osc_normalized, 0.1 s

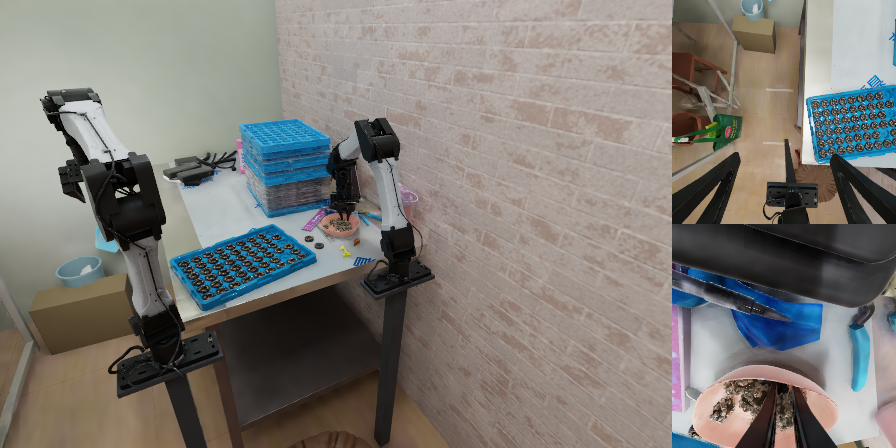R 371 -343 25, -2 -2 -100, -45 -89 3, 17. L 275 355 313, 47 0 -88, 2 -100 1, 95. Camera -662 256 652, 77 -42 -48, -48 -88 0

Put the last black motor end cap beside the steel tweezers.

[-0.002, 0.000, -0.002, 0.000, 0.000, 0.000, 0.33, 0.000, 0.000, 0.000, 0.000, 0.000, 0.000, -1.00]
